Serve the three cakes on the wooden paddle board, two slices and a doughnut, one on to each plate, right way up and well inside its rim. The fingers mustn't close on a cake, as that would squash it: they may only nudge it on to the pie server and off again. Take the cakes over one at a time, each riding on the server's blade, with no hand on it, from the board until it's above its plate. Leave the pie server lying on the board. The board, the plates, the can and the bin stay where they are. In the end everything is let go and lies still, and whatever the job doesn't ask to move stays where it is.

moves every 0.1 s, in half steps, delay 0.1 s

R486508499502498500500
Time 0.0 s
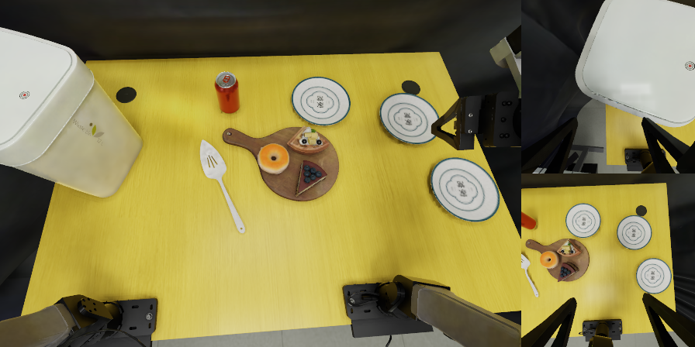C569 R584583302497589545600501506092 L379577291496585552600503503092

R474516497
R450528497506494502493
R434526495512494501493
R436518495516498501500
R436516501518500503493
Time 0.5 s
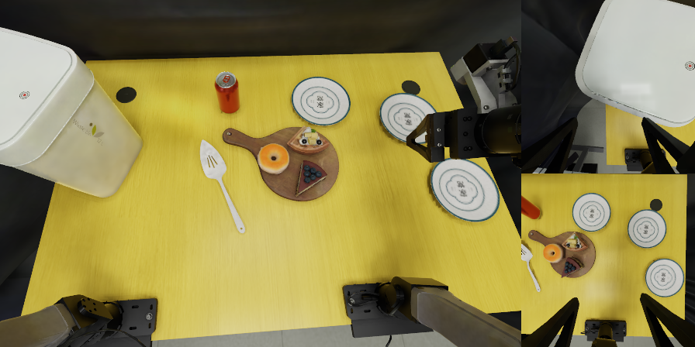C569 R575591300492590542599502513086 L379577291496585552600503503092

R438520505518502503493
R434526505516502503500
R432524507518502503494
R432522509520504505494
R432522509520504505500
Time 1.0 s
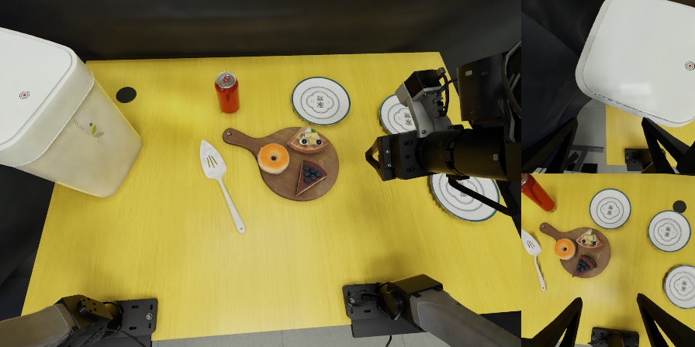C569 R560600298488589545598502521075 L379577291496585552600503503092

R432520509520504505494
R430520512520504507494
R432520511520504507500
R430520512520504507494
R429520514520504507494
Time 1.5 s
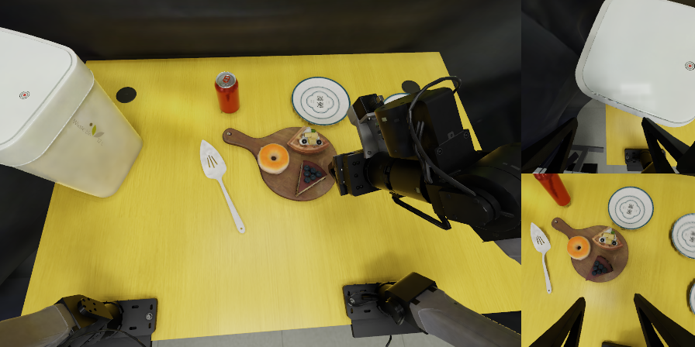C569 R544609296485586548596502527067 L379577291496585552600503503092

R427524516520504509500
R427530516518504507494
R425532516516502507494
R423530516516502507500
R421530516518502509493
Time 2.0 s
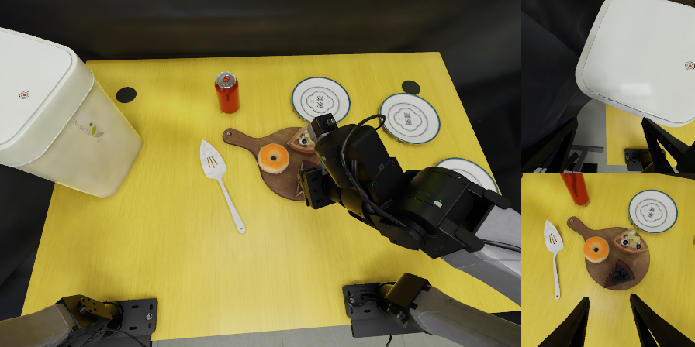C569 R529617294480583552594502533057 L379577291496585552600503503092

R421530514518502509494
R421530514516502509500
R419528514516502509494
R419530512516500509494
R420530510516500509500
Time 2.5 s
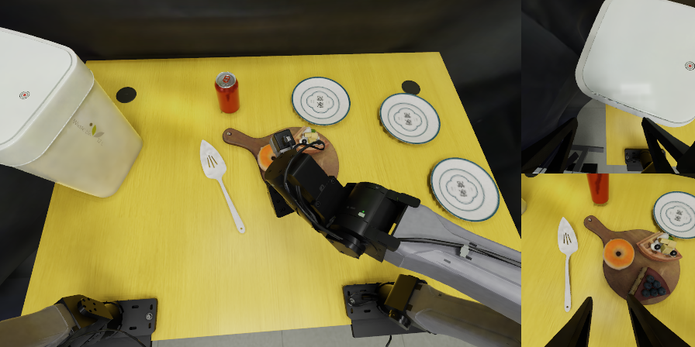C569 R514626294476580555592502539047 L379577291496585552600503503092

R420530510516500509494
R418530510516500509494
R418530510516500509500
R440512511514502509500
R443504513515502511494
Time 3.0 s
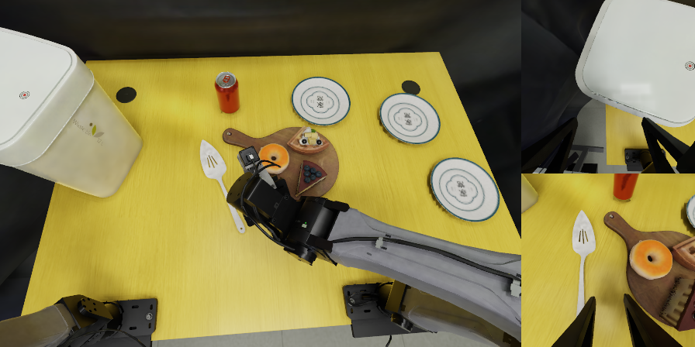C569 R499637292472578556590500544040 L379577291496585552600503503092

R445496515515504513494
R441500513515502511500
R445500513512502509500
R447488515513502511500
R453480516513504511500
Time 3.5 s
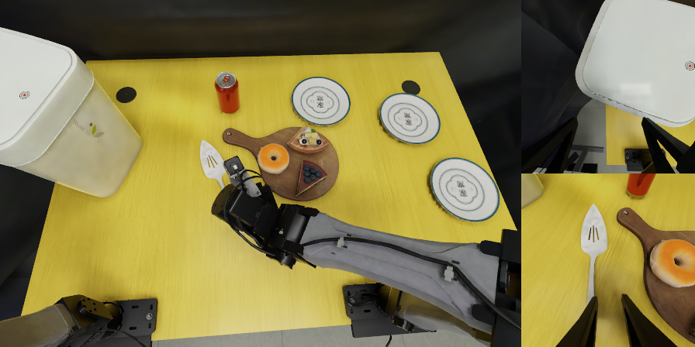C569 R492642291470576558588499547034 L379577291496585552600503503092

R459480516513504511500
R463482514510504509500
R465486514510504509500
R465486512510504507500
R463486512510504507500
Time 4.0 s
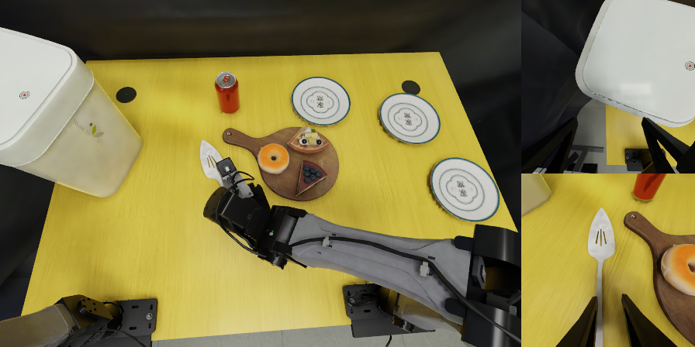C569 R488644292468574559588500548034 L379577291496585552600503503092

R469484512508504508500
R473480513508504508500
R479480513508504508500
R481480513508504508500
R481480513506504508500
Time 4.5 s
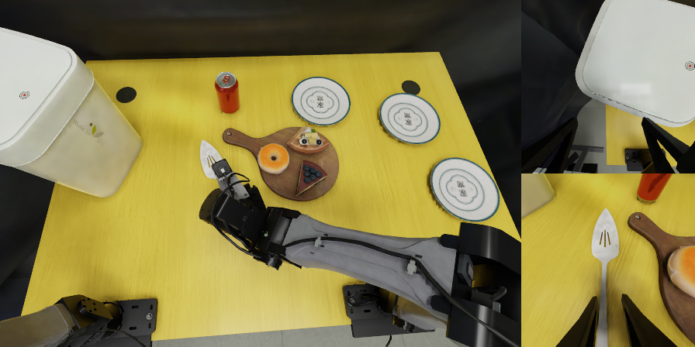C569 R486644292467573560588500548034 L379577291496585552600503503092

R483482511506504506500
R485484511506504506500
R490490507504504504500
R496496502
hold
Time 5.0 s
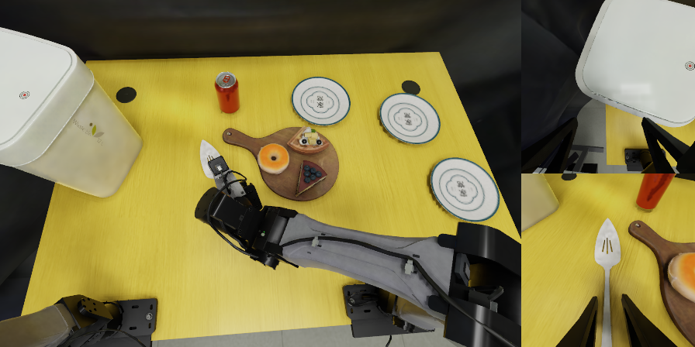C569 R484642293466571562588501547034 L379577291496585552600503503092

hold
hold
hold
R496510502
R492518506502500500500
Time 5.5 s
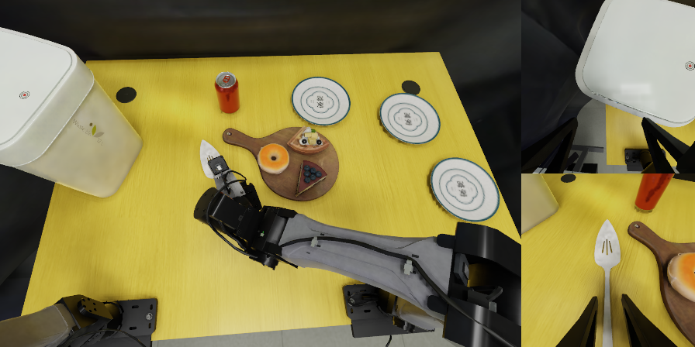C569 R484642293466570563589501546034 L379577291496585552600503503092

R489532513
R485542517504500502500
R487542515504500504495
R493538512504500504495
R499530510504500502495
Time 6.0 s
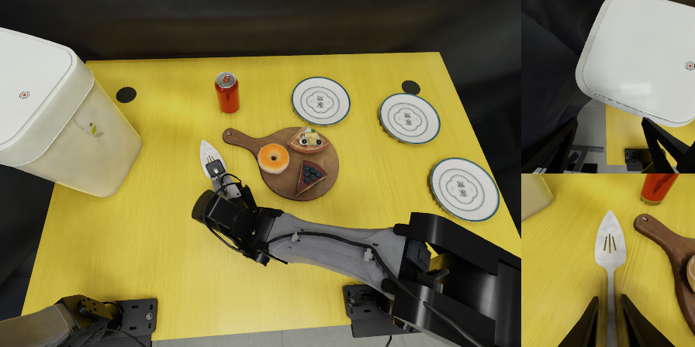C569 R481649295467570563589501546031 L379577291496585552600503503092

R506530508
R512526503502500498489 L516500501502506500500
R516524501502500496491 L534498502504512498500
R518520499500500494483 L562496505508520496492
R520522497500500494488 L588486508514528497492
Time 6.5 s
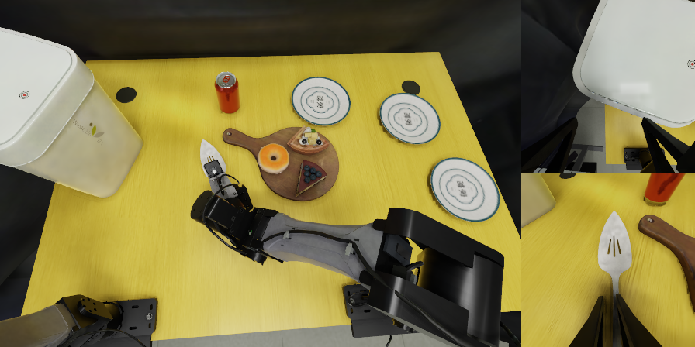C569 R478651296464567565589503545015 L379579291498586551600502502091

R522524497498498492500 L603476509518534497500
R522522497498498492496 L607468509522536497493
R520520497498498492500 L605470511522536495493
R516518495498498494500 L607478511522538493500
R514516493498498492500 L583480510518530495500
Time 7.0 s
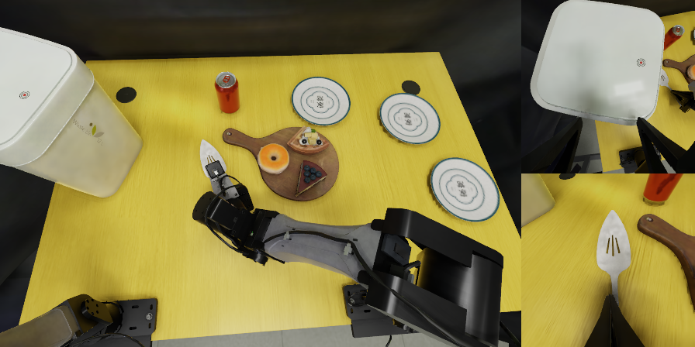C569 R479651296464566565589504545000 L396579293509583554599499484078

R514516493498498492500 L583478508520528495493
R506504498 L589474510520530495493
L605476509520534493500
L582474506520528493500
R502488500 L580476504518526491494
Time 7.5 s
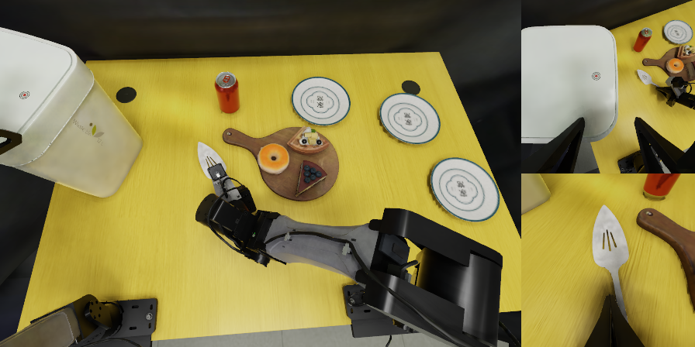C569 R481654295466568565589501546000 L412578295522580556594500465072

R502478500 L584478506517526489494
R502468500 L604478507519532489500
R502468500 L580478502517524489500
R514452495498496500500 L576482502518522491495
R526436493498494500500 L580490504518524493495
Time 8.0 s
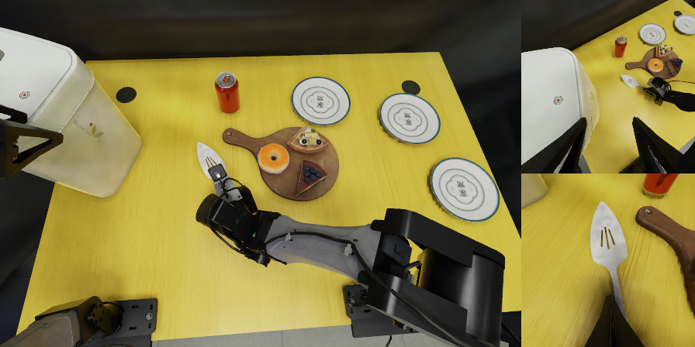C569 R482654295467569564589500546000 L426578296533576556586500449065

R534420492498492502500 L598500505518530495500
R524432495500494504500 L570492502516522495500
R534440490498492504500 L560498507518518499500
R547446484496488500500 L562506507520518503500
R565440479496486498500 L578520506518524505500
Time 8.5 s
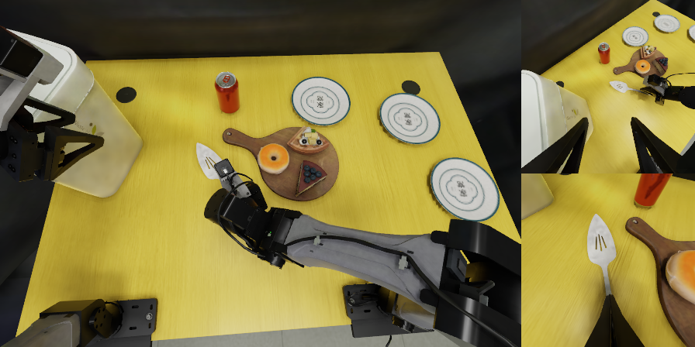C569 R488645293467571562587498549000 L441582297543573552576501436062

R543438486498488502500 L558508507518518505500
R541438484498486502500 L553506513520516505494
R549446479496484500500 L559510513520518507494
R565444477496484498500 L573522510520522507500
R549448481496486500500 L555510511518516505500
